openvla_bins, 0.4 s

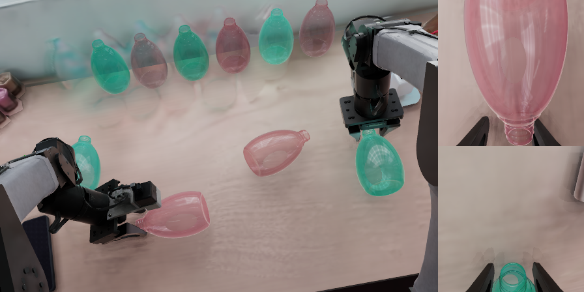R 305 -27 779, 28 53 80, 96 -16 -22, 45. L -153 145 738, 61 35 71, 13 84 -53, 46. Camera 706, -11 -51 -85

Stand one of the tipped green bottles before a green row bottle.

128 127 129 128 128 128 125 128 128 128 128 128 128 122
